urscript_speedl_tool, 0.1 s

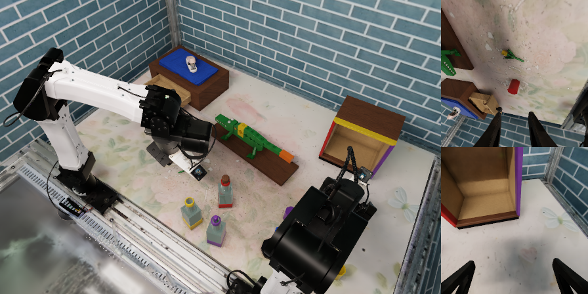R 354 735 417, 61 45 65, 73 1 -68, 94. L -129 662 507, -4 91 41, -70 26 -66, 33. Camera 817, 0 78 62, 100 0 0

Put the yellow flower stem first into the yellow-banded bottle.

speedl(in_tool([0.000, 0.000, 0.000, 0.00, 0.00, 0.00]), a=5) # right
rq_move(0) # right
speedl(in_tool([0.033, -0.119, 0.116, -0.72, -0.16, -1.35]), a=5) # left
rq_move(150) # left
